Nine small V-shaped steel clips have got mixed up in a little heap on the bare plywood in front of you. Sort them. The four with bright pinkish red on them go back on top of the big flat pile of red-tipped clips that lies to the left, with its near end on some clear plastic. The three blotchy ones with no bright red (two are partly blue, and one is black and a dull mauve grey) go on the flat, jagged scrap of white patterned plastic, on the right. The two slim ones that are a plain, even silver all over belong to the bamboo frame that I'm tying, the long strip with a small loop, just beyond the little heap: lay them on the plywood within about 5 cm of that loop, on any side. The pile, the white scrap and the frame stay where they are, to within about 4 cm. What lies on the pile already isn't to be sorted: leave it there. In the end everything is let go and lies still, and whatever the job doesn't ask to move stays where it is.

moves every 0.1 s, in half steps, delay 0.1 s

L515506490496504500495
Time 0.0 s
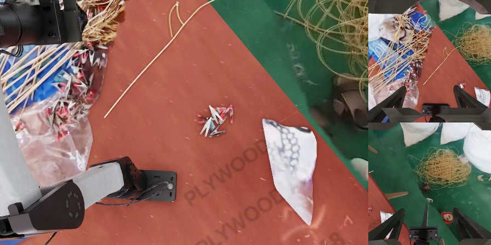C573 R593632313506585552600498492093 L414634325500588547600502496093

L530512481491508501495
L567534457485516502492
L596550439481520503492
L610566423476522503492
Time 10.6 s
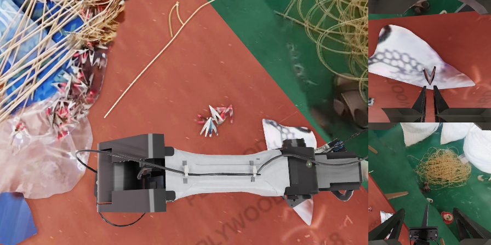C573 R593632313506585552600498492093 L506705257497600501550502414019

L500512500
L497512499
L497512499
L496512500
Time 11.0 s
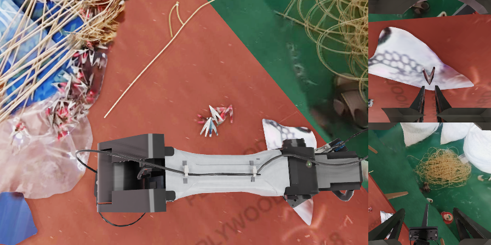C573 R593632313506585552600498492093 L507705257498600501551502414021

L493512500
L491512501
L491512501
L490510499
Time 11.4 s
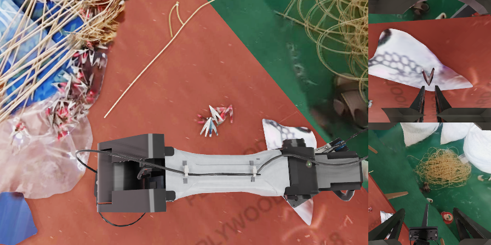C573 R593632313506585552600498492093 L507705257499600501551502414021

L493508500
L494508499
L496506500
hold
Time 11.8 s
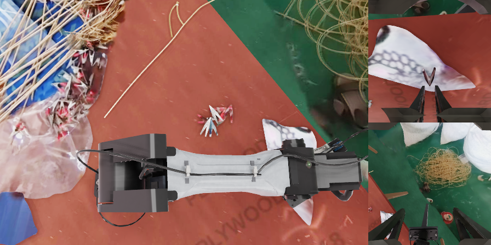C573 R593632313506585552600498492093 L506706257498600501551502414021

hold
hold
L514466500500500496500
L526432500500500488500
L490418530501484490500
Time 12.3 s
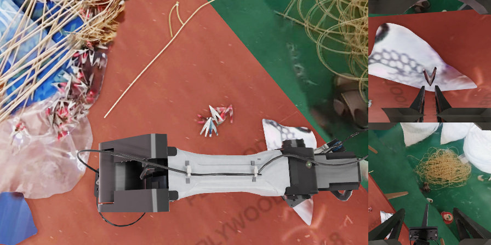C573 R593632313506585552600498492093 L506706257496600501551503414021

L454414558501468490500
L417428593502438492500
L398450612502416492500
L389472616501396494500
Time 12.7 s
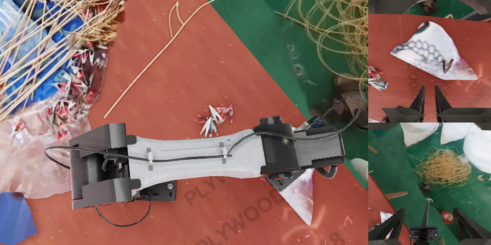C573 R593632313506585552600498492093 L499697264497600501562502422021

L388482614500382496500
L395486607501374494500
L402488600501372494500
L423500580502378496500
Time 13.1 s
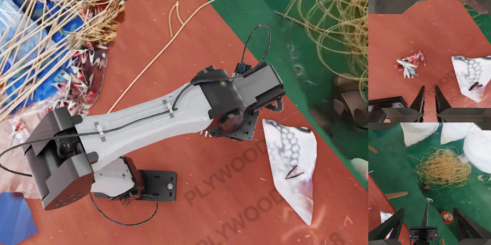C573 R593632313506585552600498492093 L478696285496600498598504479021

L439510565502386496500
L463518538502406496500
L478518521502420499500
L491508508502448499500
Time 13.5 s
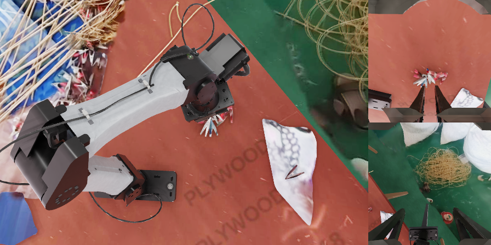C573 R593632313506585552600498492093 L469700295497600497594504534021

L496502505502468499500
L496500505502484499500
L496498505502490499500
L496498505502494499500
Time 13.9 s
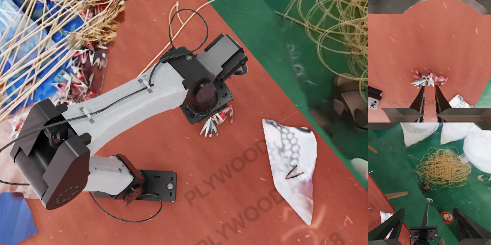C573 R593632313506585552600498492093 L468701295497600497587504549021

L496496505
L498496504
L499496503
L499496503
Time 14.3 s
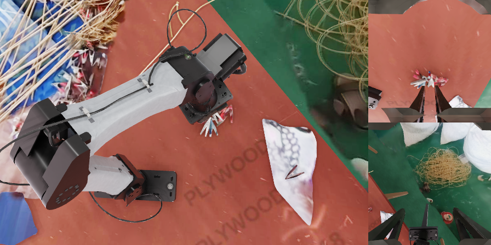C573 R593632313506585552600498492093 L468701296497600497586504551021

L499496503
hold
hold
hold
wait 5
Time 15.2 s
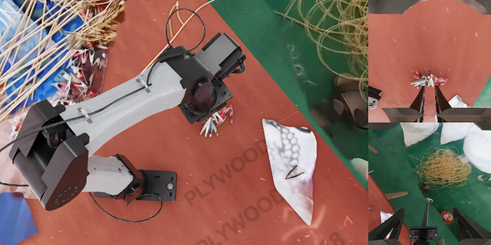C573 R593632313506585552600498492093 L468700296498600497586503551021

hold
L502506499
L502512499
L502516499498502501500
L501516497
L501514497
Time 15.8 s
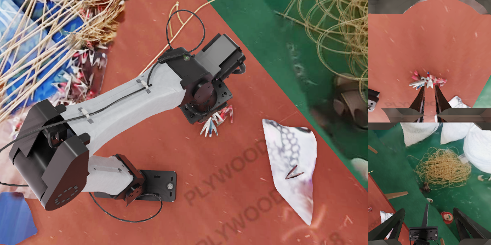C573 R593632313506585552600498492093 L468701296499600498586502551021

L498512494
L498512494
L500512496
L500510496
L500510496
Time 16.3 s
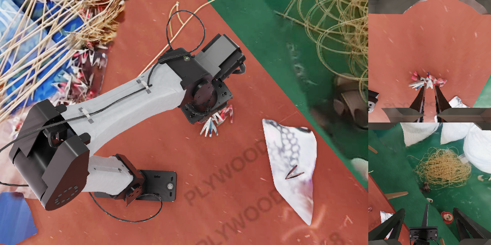C573 R593632313506585552600498492093 L468702296499600498586502551021

L500518496
L501526497
L500522496
L498514494
